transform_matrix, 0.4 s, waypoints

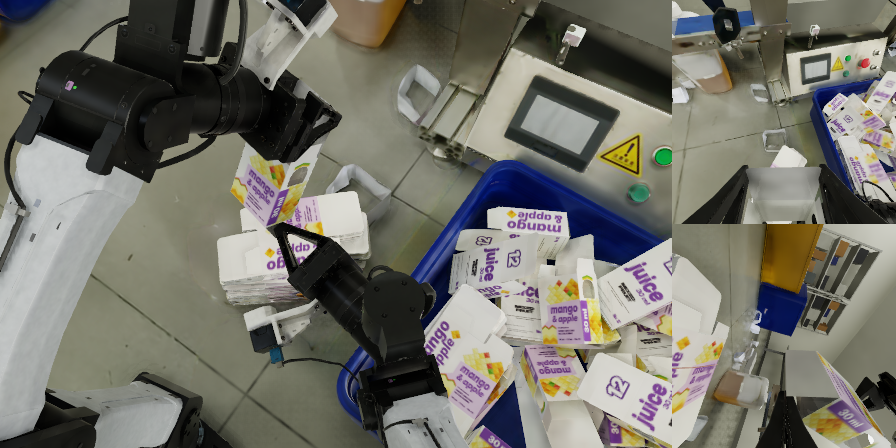R 255 222 219, 18 98 -4, -27 8 96, 2. L 339 244 358, 76 -16 -63, -19 -98 3, 63. Camera 59 -5 802, 37 28 -89, 61 -79 0
right matrix: -0.947 -0.268 0.177 0.255 0.160 0.084 0.984 0.222 -0.278 0.960 -0.036 0.219; gripper: 0.002
left matrix: 0.621 -0.187 0.761 0.339 -0.093 -0.982 -0.165 0.244 0.778 0.032 -0.627 0.358; gripper: 0.063

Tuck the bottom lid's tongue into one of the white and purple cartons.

right matrix: -0.948 -0.267 0.172 0.255 0.158 0.076 0.985 0.219 -0.276 0.961 -0.030 0.223
left matrix: 0.622 -0.187 0.761 0.339 -0.093 -0.982 -0.165 0.244 0.778 0.031 -0.628 0.358; gripper: 0.060
